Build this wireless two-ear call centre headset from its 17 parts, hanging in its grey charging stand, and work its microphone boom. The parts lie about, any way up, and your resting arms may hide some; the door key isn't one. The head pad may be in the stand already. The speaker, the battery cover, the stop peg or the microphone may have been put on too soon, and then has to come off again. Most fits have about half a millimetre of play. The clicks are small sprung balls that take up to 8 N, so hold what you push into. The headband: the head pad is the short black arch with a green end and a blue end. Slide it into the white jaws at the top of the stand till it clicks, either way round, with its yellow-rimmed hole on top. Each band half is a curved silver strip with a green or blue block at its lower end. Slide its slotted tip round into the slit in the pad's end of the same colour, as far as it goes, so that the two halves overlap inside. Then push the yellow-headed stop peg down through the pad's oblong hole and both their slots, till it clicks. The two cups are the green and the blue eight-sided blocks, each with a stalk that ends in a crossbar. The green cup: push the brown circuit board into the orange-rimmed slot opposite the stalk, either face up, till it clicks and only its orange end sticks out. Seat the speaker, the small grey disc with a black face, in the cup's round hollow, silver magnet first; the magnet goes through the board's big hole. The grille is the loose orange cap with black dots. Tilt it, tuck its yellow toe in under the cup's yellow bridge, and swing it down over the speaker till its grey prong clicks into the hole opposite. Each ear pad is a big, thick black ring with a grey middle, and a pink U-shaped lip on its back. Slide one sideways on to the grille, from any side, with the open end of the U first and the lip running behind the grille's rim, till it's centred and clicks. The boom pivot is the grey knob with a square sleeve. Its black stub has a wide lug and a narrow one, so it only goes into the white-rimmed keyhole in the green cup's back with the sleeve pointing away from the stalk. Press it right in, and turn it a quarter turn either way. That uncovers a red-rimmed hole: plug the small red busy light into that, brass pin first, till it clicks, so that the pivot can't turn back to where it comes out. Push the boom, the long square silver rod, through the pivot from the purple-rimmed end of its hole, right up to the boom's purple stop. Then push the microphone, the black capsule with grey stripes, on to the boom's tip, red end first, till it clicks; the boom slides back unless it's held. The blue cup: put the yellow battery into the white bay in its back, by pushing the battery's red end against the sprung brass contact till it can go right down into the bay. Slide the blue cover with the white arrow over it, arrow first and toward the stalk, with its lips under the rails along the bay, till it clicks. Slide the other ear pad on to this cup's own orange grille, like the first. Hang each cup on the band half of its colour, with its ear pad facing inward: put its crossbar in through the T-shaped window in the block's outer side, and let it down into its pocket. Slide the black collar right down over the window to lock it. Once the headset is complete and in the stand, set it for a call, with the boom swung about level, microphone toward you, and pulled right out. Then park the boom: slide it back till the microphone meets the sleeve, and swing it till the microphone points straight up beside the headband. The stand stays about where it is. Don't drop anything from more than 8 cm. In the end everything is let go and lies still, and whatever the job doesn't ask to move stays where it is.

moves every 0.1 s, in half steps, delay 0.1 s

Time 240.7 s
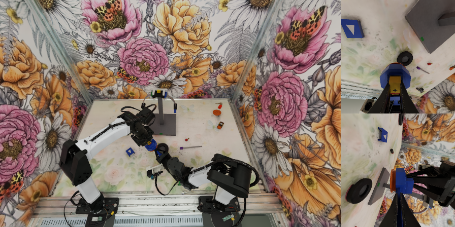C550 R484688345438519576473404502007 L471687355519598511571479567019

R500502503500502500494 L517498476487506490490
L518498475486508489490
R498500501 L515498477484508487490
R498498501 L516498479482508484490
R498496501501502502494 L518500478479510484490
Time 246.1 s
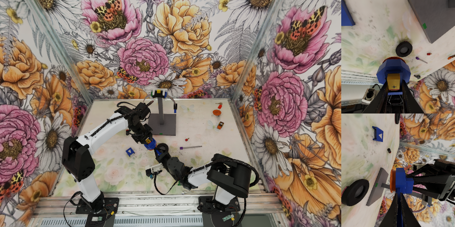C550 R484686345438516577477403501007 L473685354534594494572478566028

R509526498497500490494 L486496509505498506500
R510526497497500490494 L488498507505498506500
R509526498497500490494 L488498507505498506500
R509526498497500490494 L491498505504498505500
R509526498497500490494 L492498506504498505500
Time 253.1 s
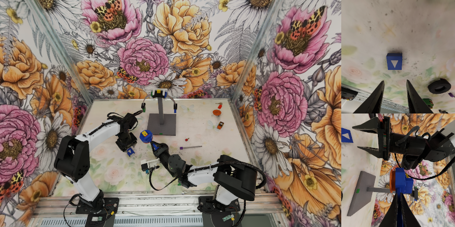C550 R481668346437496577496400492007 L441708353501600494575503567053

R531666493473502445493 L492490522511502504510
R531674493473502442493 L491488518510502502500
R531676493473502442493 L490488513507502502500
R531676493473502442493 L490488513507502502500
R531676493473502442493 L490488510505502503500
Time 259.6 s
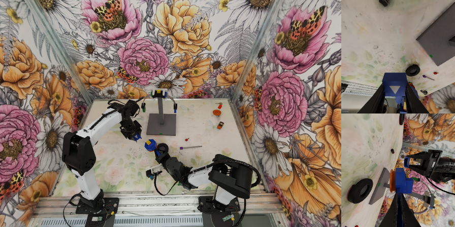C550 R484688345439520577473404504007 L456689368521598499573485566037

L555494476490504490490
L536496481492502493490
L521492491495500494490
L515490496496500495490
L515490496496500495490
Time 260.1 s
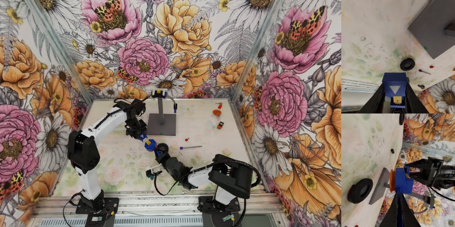C550 R484688345439520577473404504007 L462690365523597496575485564037

L515490496496500495490
L513492497
L509492498
L504496499
hold
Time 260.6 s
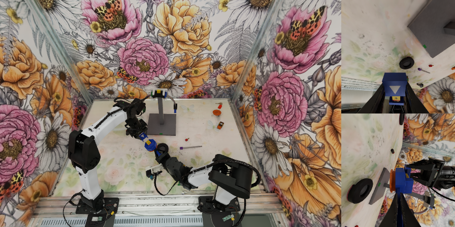C550 R484688345439520577473404504007 L463689365525597494574485565037

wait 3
L503500503502500499490
L505502503504498499490
L507504502506498498490
L508506501506498498490
L507506497506500498490
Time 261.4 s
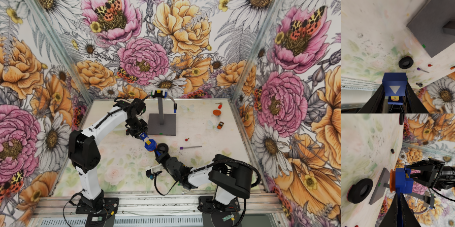C550 R484688345439520577473404504007 L463689365526596495574484566037

L506504495506500498490
L505500493506500498490
L502498490506500498490
L502494493507500497490
L501490494507500497490
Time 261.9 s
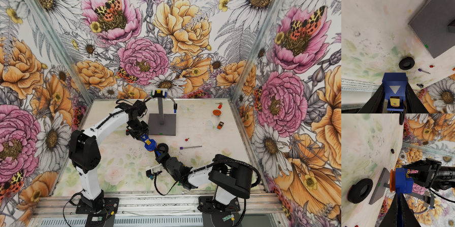C550 R484688345439520577473404504007 L464692364525597494573485566037

L500486497507500497490
L500486497507500497490
L500486497506500498490
L500486497506500498490
L500488497506500498490
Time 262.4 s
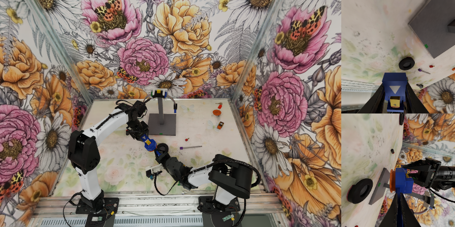C550 R484688345439520577473404503007 L464691364526596495573484566037

L500492497
R502506499 L502494496
R502506499 L502498496
R502508499 L502500496
R503508500 L502500496
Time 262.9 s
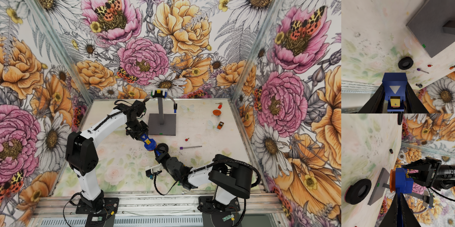C550 R484687345439519577474404503007 L464691364526596498573482566037

R503508500 L502500496
R503508500 L502500496
R502506499
R502506499
R503506500 L502498496
R503506500 L502498496
R503506500
R502506499
R503506500
R502506499
R503506500
R502506499
R503504500
R499486498502498506493 L490504513504498505490
R496472498506498511493 L480508526508496509490
R492462496507498515493 L474512534510496512490
R492464496507498515493 L474508531509496511490
R494468499506498513493 L475504530508496509490
R496472501506498511493 L479500525508496507490
R497474500506498511493 L482496522508498507490
R497478500505498509493 L484496521507498505490
R496480498503498507493 L482494519507498505490
R496482498503498507494 L484494518504498505490
R496484498503498507493 L487494516
R497486500502500506493 L487492513
R497486500502500506494 L489494512503498503490
R497482500503500507493 L491496515
R496478501505498509494 L494498518506498501490
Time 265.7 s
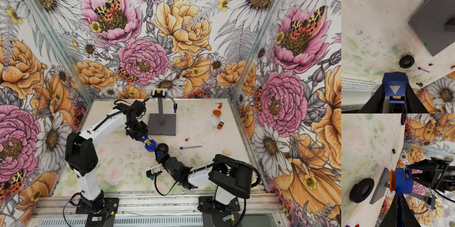C550 R484689345440522576471405505007 L464689362527596495573483566037

R496476501506498511493 L494498521506498501490
R496474501506498511493 L494498521506498501490
R494478499506498511493 L492500519
R494480499505498509493 L494498518505498503490
R494480499505498509493 L492500519505498503490
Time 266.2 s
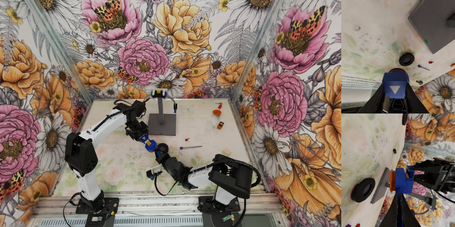C550 R484690345440523576470405505007 L465689361529596494573482566037

R496480501505498509493 L489500522505498503490
R494478499506498511494 L487500526508496504490
R494478499506498511493 L489502527508496504490
R494478499506498511493 L487502528508496504490
R496480501505498509494 L487502528508496504490
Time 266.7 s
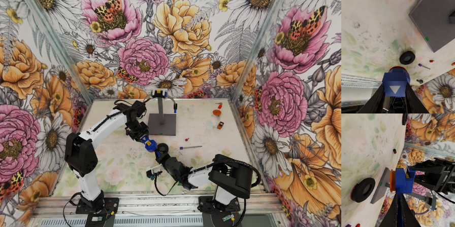C550 R484689345439522577471404505007 L465688360529595493574483566037

R497484500503498507493 L490502526508498504490
R496488498504498505494 L490504523507498505490
R497496497 L492506519505498503490
L491508515
R502504499 L496512508
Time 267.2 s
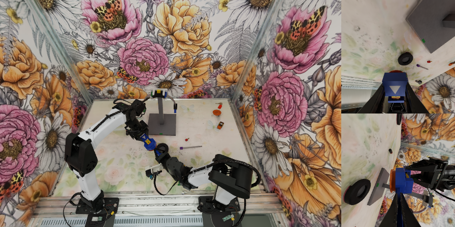C550 R483687345438518577475403503007 L465687362529596496573481566037

R502506499 L498510504
R500504500 L500510500
R500504500 L500510497
L500506497
L500504497
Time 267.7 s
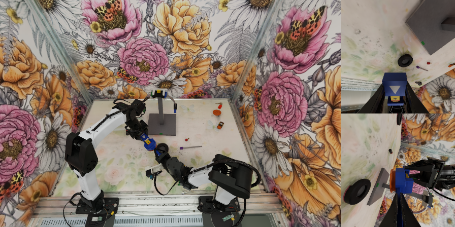C550 R483687345438518577475403502007 L464688363528596497573481566037

L500504497
L500504497
hold
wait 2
L499502498500500503490
L499504498
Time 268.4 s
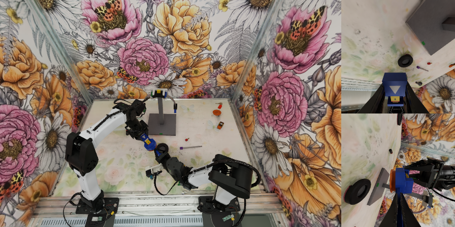C550 R484687345438518576474403502007 L464688363528596496573481566037

L499504498501500504490
L500506500
L500506497
L500506497501500504490
L500504497
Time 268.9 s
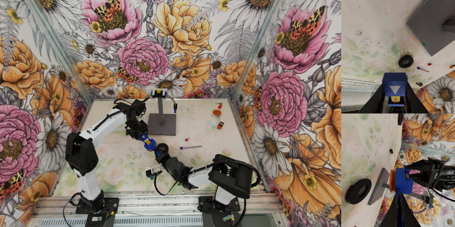C550 R484687345438519576474404502007 L464689363526596497573482566037

hold
hold
hold
hold
hold
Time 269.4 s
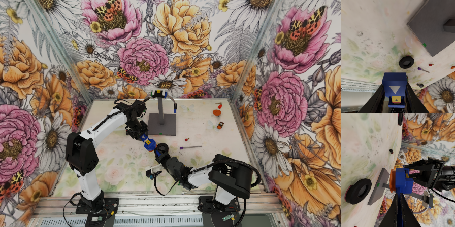C550 R484687345438519576474404502007 L464689363525597497574483565037

hold
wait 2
L502502499
L503504500
L503504500
L503504500
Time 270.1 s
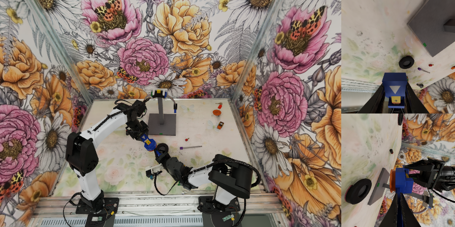C550 R484687345438519576474404503007 L464689363525597497574483565037

L503506500500500497490
L501506502
L503504500
R500494500 L503502500
R500494500
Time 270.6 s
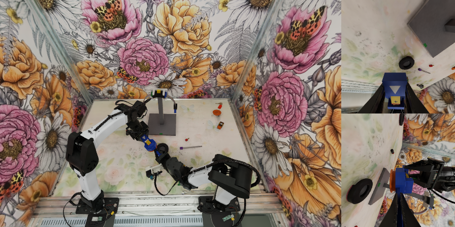C550 R484688345439520576472404503007 L464691363525597497574483565037

R498492501
R498492501
R498492501
R497492500
R497490500
R498490501
R498490501
R498490501
R497490500
R498490501
R498490501
R498492501
R497492500
R497492500
R498492501
R498492501
R498492501
R497492500 L502496496497500500490
R499494498 L504498492496500498490
R499494498 L505496493
R500494500 L507496492495500497490
R500494500 L508496491495500497490
R500494500 L510496490493500495490
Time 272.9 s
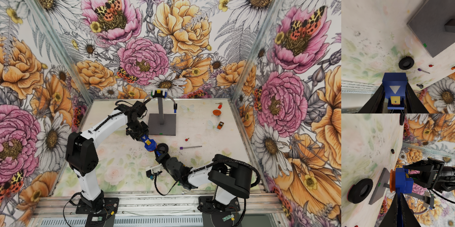C550 R484688345439520576472404503007 L465691363526597497573482566037

R500494500 L511496488493502495490
R500494500 L510494487493502495490
R500494500 L510494487493502495490
R500494500 L511494486495502497490
R500496500 L510496487493502498490
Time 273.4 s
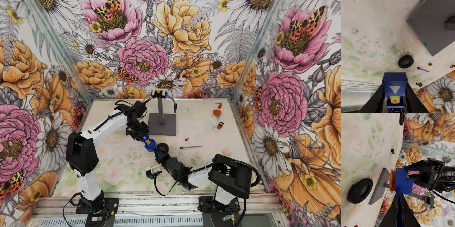C550 R484688345439520576473404503007 L465690363528596497573481566037

L510496484493502498490
L510496487493502498490
L509496485493502498490
L510496487493502498490
L509496485493502498490
L510496487493502498490
L508498488
L507502492
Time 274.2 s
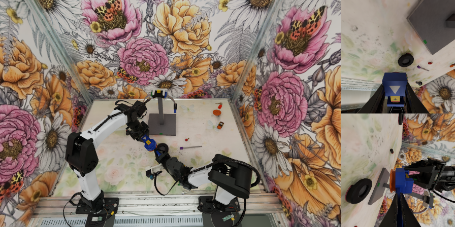C550 R484687345439519577474404503007 L466689361529596494573482566037

L503504497
L500504500
L498506501
L498506501
L498506501
L498506501
L498506501
L498506501
L498504501
L498504501
L497504503
L498504501
L497504503
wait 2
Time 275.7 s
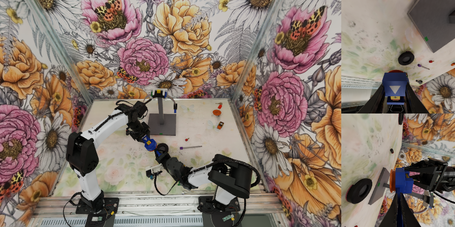C550 R484688345439519577473404503007 L467690360529595493573482566037

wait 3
R500502500 L500500497
R500506500499500498493 L504496492502500499490
R501508502497500497493 L508496488500500497490
R503512500498502494493 L510494484499498496490
R503512500 L514488479501498494490
R503514500 L515484475499498493490
R503512503499500496493 L516480472499500493490
R501510502 L516476472499502493490
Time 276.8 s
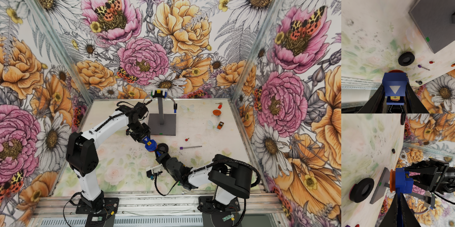C550 R484689345439521577472404504007 L468691360530595493572482567037

R498508501 L517476471499502493490
R500508500 L519476469499502493490
R500508503 L521474465498502491490
R500508503 L524474463498504491490
R498508501 L525472461497504490490
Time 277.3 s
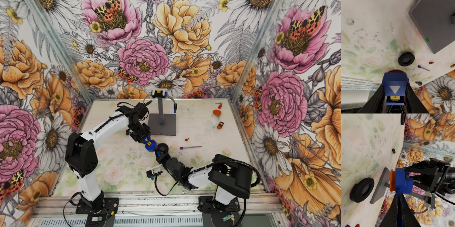C550 R484689345439521577472404504007 L468691360529596495571482568037

R498508501 L527472457497506490490
R498508501 L528472455494506489490
R498508501 L529472453494506489490
R498510501 L531472449493508488490
R498510501 L534472447491508486490
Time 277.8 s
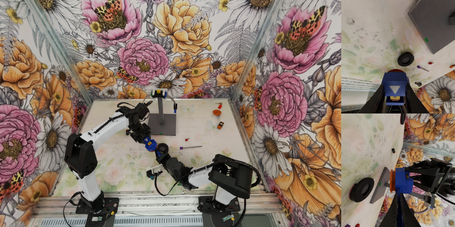C550 R485689345440521577472404504007 L468691359528596497571481568037

R498510501 L536472443489508486490
R497510503 L538470439487510484490
R497510503 L538470439487510484490
R497510503 L536470440487510484490
R497510503 L536470440487510484490
R497510503 L536470440487510484490
R495510504 L536470440487510484490
R495510504 L536470440487510484490
R495510504 L536470440487510484490
R495510504 L536470440487510484490
R495510504 L536470440487510484490
R495510504 L536472440487510484490
R495512504498500494493 L536470440486510483490
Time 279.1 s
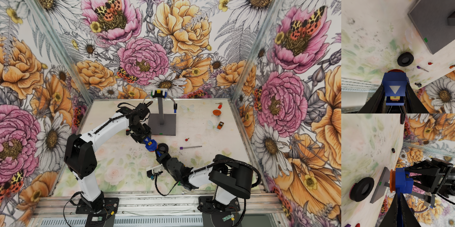C550 R485689344440521577472404504007 L469690359527596498571481568037

R495514504498500494493 L535470441485512481490
R498516504498500494493 L535470441482512481490
R498518504497500493493 L533470440481514479490
R498520504497500493493 L533468440480514478490
R499520506495502491493 L533468440478514476490
R498520504495502491493 L532468441480512478490
R498520504497500490493 L533468442481512479490
R498520504497500490493 L526470453486508483490
R498520504497502490493 L523472458490508488490
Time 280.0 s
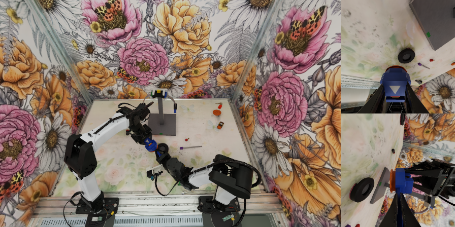C550 R485689344439521576472404504007 L470690357530595494572482567037

R498520504497502493493 L524472460491506486490
R498520504497500493493 L523472461493506488490
R500520503497500493493 L523472461493506488490
R500518503497500493493 L521474462494504489490
R500520503497502493493 L521476465494504489490
R500520503497502493493 L519476466495502491490
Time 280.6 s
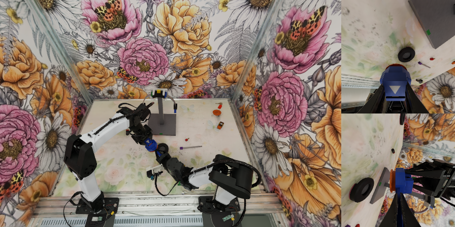C550 R485689344439520577473404504007 L471689356530595494572481566037

R500520503497500493493 L517478471495502491490
R498520501498500491493 L514478473495502491490
R498520501498500491493 L511480476495500491490
R498520501497500493493 L511482478497500493490
R498520501497500493493 L509482480497500493490
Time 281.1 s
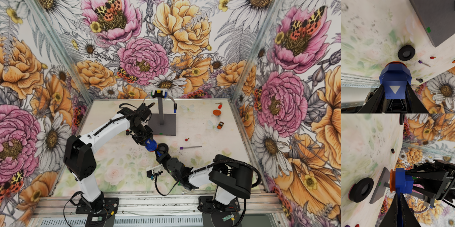C550 R484688344439520576473404503007 L472689355530595495572481567037

R500522503495500491493 L512484480495502491490
R500522503495500491493 L512484480495502491490
R500522503495500491493 L512484480495502491490
R500522503495502491493 L512484480497502493490
R501522502495502491493 L512484480495502491490
R501522502495502491493 L512484480495502491490
R500522503495500491493 L512484480495502491490
R503528497496500488493 L492488519510496500490
R508534494494500487493 L471490557525488508490
R506530495494502489493 L475492551523490507514
R506528495494502489493 L477492547521490506514
R506526498495502491493 L485492538518492506513
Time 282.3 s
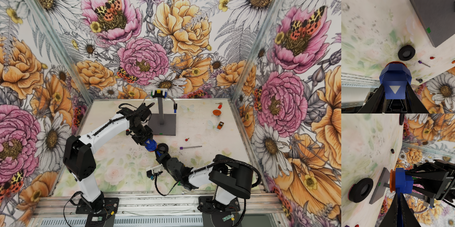C550 R484688344439520577473404503007 L472689355530595495572481567049

R509524498495502491493 L485494533515494503500
R514558486461494493493 L472474533515494509500
R516588472427486495493 L458454531514494511500
R525580477403488507493 L425450548522486518500
R535570482389496513493 L397460563532478523500
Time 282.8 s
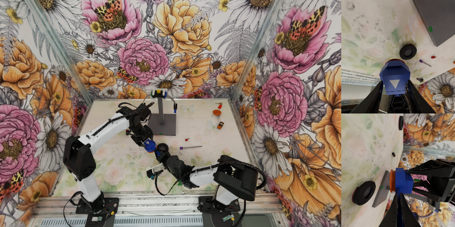C550 R484689345434529569478404520007 L470685354529596493572483567050

R537558485385502516493 L358486569535468531500
R535552482381506519493 L338504570536464538500
R535554479379508519493 L334520568534464542500
R534554475377510517493 L336522574535466544500
R533550474377514517493 L336520577535466544540
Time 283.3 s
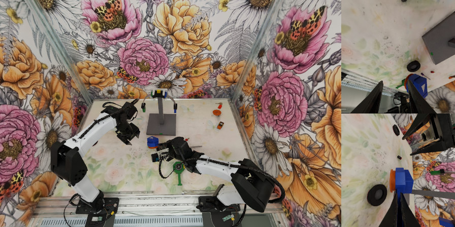C550 R490686353428547551501427568007 L446687357513599503561489578050

R529546472379516519493 L334516578536466545540
R527548473377518520493 L330512576535464549525
R529554472373518518493 L329512574533464550506
R527554470373518518493 L326510571530464553500
R525546467373520521493 L322510569528464554500
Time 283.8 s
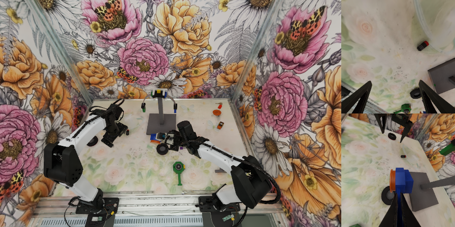C550 R495685359423555532522476595007 L420693364492599511546494589094

R521540465374520522493 L320512566524464555500
R519538466372522524493 L317518563520462556500
R520536471377520523493 L318524558514462556500
R521534475380520523493 L320522551511462555500
R520534474391518521493 L338518548510466551500
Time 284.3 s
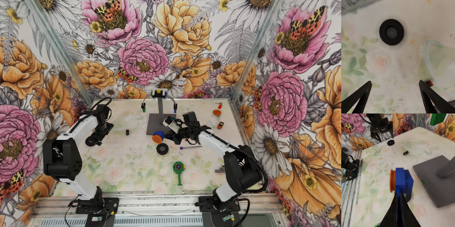C550 R499685364416552514537538585007 L392701370467594508526500597094

R519532472401514518493 L355512550511470545500
R513534469419508514493 L390512542512480537500
R512534470434506510493 L414514531510486531500
R507534464447502504493 L434504523509490526500
R504534461456498502493 L441500517507490525500
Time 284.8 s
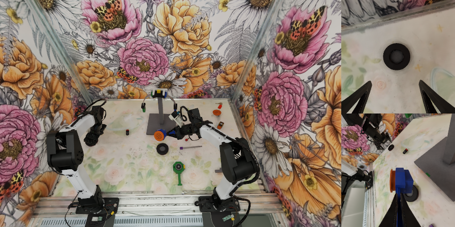C550 R501686366413548509539559570007 L383706373460592506519502598094

R503534459460496501493 L443494513506490523500
R503534459462496500493 L443492513506490523500
R504534461463496499493 L444492510506490523500
R504534461463496499493 L443492513506490523500
R505532465468496498493 L449490510508492522500
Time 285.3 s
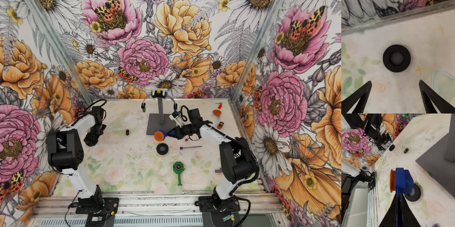C550 R501688364412547504538565566007 L380707374457590505516502599094

R505524471473498499493 L464490509505496519500
R504516476480498498493 L477490506504498515500
R503510482487500497494 L486492501500500510500
R504508489493500498493 L492496496
R502506493 L496500495
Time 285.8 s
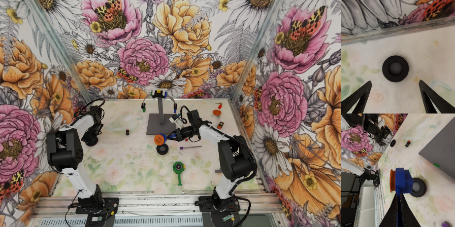C550 R501689361412548499538571560007 L376705375451587507515501599094

R502504496 L501500494
R500504497
hold
hold
hold
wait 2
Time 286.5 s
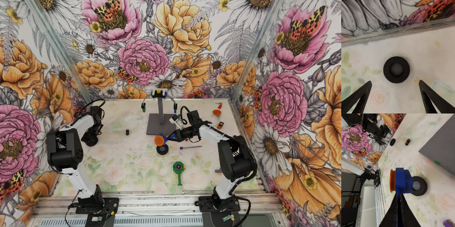C550 R501690360412548499538571559007 L376705375450586506515502599094

hold
hold
hold
hold
hold
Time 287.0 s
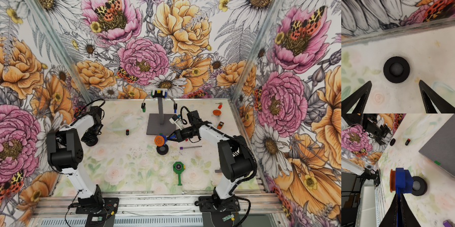C550 R501690360412548499538571559007 L376706375450586506515502599094

hold
hold
L492516512506500498500
L485532520509502498500
L483538524510502500500
L486540521507502499500
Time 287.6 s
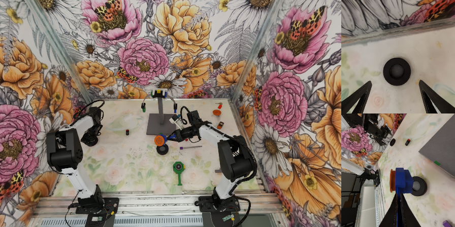C550 R501690360412548499538571560007 L374708375450586508515500599094

L491542518
L493544511499502498500
L495540507
L497532505
L500530503497500497500
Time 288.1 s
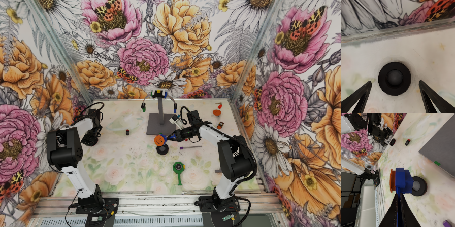C550 R501690360412548499538571560007 L372712376450586509515498599094

L500532500495500497500
L500536497495500497500
L501536494493500498500
L500530497495500497500
L500524500
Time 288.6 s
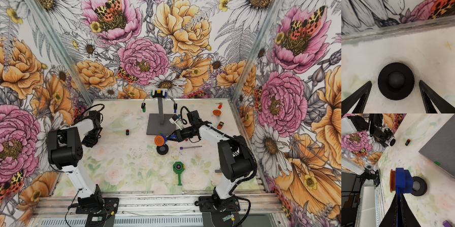C550 R501690360412548499538571560007 L372715375451587508515500599094

L500520503
L501518502
L503518503
L503518503
L503516503
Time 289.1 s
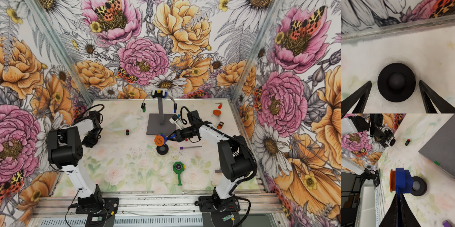C550 R501690360412548499538571560007 L372717375451587507514500599094

L503508503
hold
L500498503
hold
L500498503500500500460
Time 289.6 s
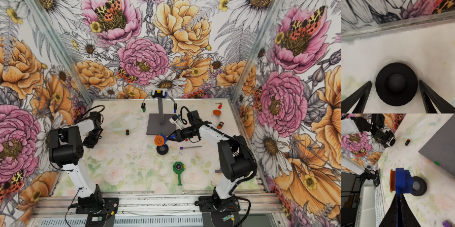C550 R501690360412548499538571560007 L372718375452587506515501599094

L498498501500500500460
L498498501500500500460
L500498500500500500460
L498498501500500500460
L500498500500500500460
